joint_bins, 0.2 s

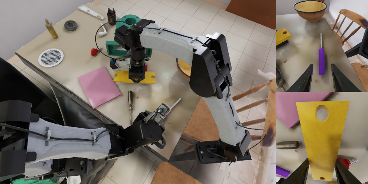R joints 42 138 121 -73 -1 -42, 347 0 48, -1 0 -100, 99 -11 -1, 61. L joints -81 95 34 23 -23 -18, 127 -67 66, 50 -65 -57, -79 -62 1, 47. Camera -26 46 605, 46 -7 -89, -8 -100 4

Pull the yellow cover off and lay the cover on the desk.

128 127 127 130 128 129 216 128 128 128 128 128 128 132
